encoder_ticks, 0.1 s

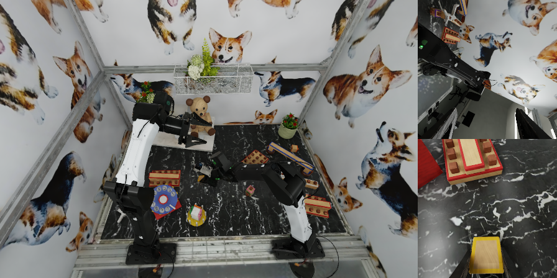R joints 42 122 73 0 -22 -24, 334 94 27, 19 69 -70, 97 -26 1, 31. L joints -12 106 129 -90 75 -45, 300 70 419, -10 -96 -26, 33 -28 90, 67. Camera -130 71 884, 65 -2 -76, -3 -100 0
2531,3434,2877,2051,1799,1779,31,1911,3255,3515,1028,2896,1539,67

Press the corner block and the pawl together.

2535,3436,2877,2044,1808,1777,0,1911,3255,3515,1028,2896,1539,68
